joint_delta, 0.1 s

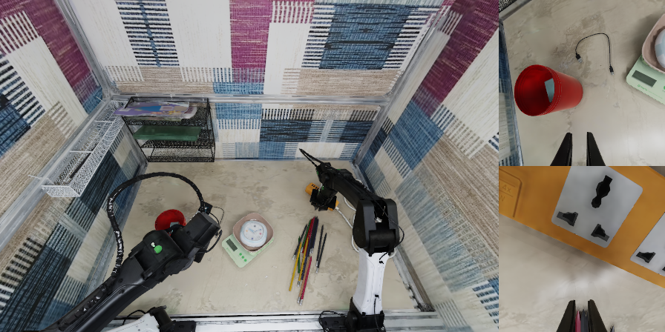R joints 3 125 99 -60 1 25, 434 -285 33, 6 -1 -100, -38 -93 -1, 12. L joints -46 62 69 -73 -30 -15, 217 207 240, 60 10 -79, -29 -90 -33, 12. Camera -70 57 872, 67 -4 -74, -3 -100 2

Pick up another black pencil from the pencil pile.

R494527498499502498499 L406608511561519371499
